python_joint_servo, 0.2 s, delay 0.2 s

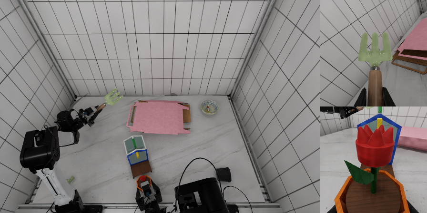R joints 99 109 29 40 73 38, 109 16 67, 91 37 -19, 39 -92 2, 62. L joints 14 111 51 54 52 37, 485 293 169, 80 -59 -5, -53 -67 -53, 23. Camera -130 -64 898, 66 1 -75, 0 -100 -1
right.servo_j([1.736, 1.908, 0.499, 0.698, 1.280, 0.663])
right.gripper.move(0.062)
left.servo_j([0.251, 1.943, 0.885, 0.944, 0.905, 0.654])
left.gripper.move(0.023)

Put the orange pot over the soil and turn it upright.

right.servo_j([1.743, 1.926, 0.497, 0.692, 1.353, 0.659])
right.gripper.move(0.021)
left.servo_j([0.313, 2.002, 1.038, 0.614, 0.873, 0.617])
left.gripper.move(0.000)
